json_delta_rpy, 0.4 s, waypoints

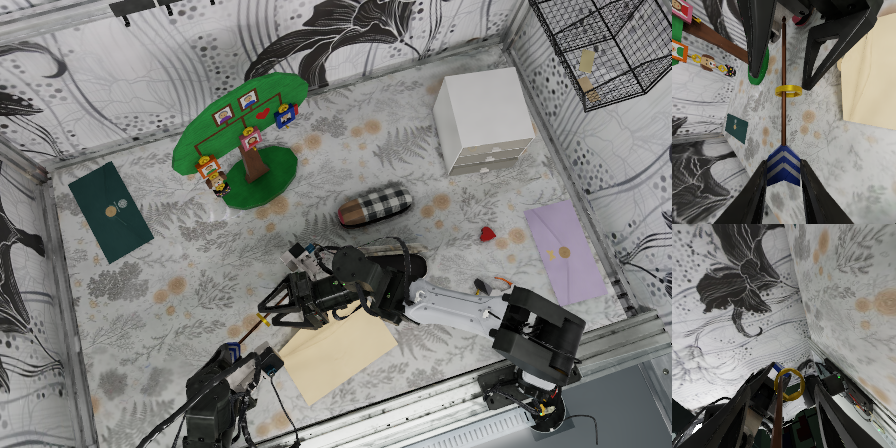R 256 141 180, 0 98 -20, -32 -18 -93, 66. L 205 232 191, 67 -19 -71, -72 -38 -58, 31. Camera 116 69 1112, 27 -9 -96, -31 -95 0

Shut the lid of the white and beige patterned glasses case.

{"right": {"position": {"x": 0.1, "y": -38.2, "z": 22.2}, "rotation": {"roll": -0.2, "pitch": 0.5, "yaw": 3.1}}, "left": {"position": {"x": -0.1, "y": -0.1, "z": 0.2}, "grip": 0.00}}
